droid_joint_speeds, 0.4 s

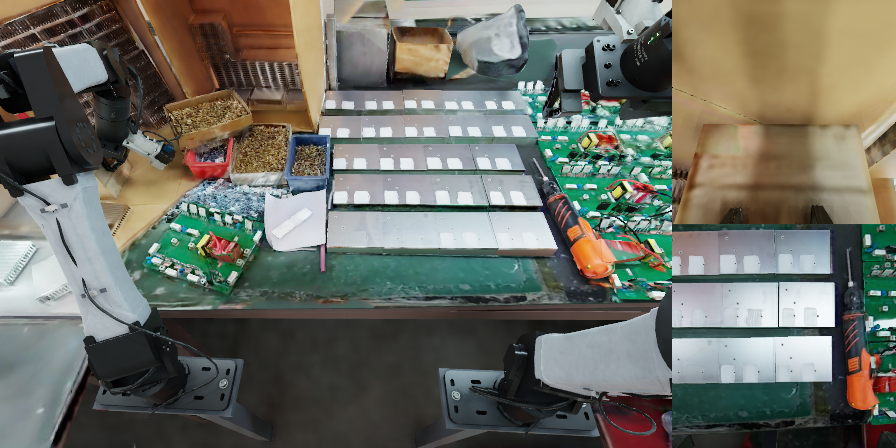R joints -12 78 99 -85 -5 -11, 274 -303 305, 45 0 -89, 0 -100 1, 92. L joints 21 128 107 -58 -27 111, 415 499 73, -1 48 -88, -100 -4 -1, 36. Camera -101 -17 567, 59 5 -80, 5 -100 -3

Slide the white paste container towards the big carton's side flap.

[0.00, 0.00, 0.00, 0.00, 0.00, 0.00, 0.00, -0.01, -0.01, 0.00, -0.02, -0.02, -0.03, 0.61]
